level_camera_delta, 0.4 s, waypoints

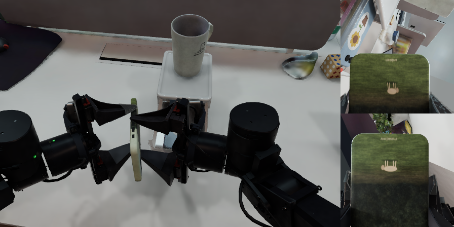R -51 362 213, -94 14 31, 3 94 -33, 74. L -70 371 239, 82 20 53, -1 -93 37, 74. Camera 601, 0 81 59, 100 0 0

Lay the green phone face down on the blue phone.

R499499501500501500481 L500498500501499500513
